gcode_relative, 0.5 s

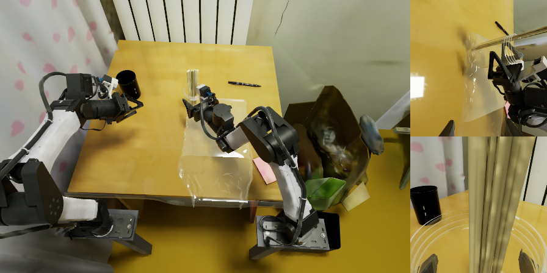R 470 42 108, 79 61 1, 61 -79 -1, 76. L 344 222 188, 51 -65 -56, 3 -64 76, 43. Camera -147 -31 841, 51 2 -86, 5 -100 0

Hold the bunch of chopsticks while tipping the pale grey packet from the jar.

T1 G91 G1 X1.0 Y0.3 Z-14.7 A0.6 B-0.9 C0.1 S57.8
T2 G91 G1 X-0.5 Y-0.1 Z-0.6 A0.0 B0.0 C0.0 S43.6
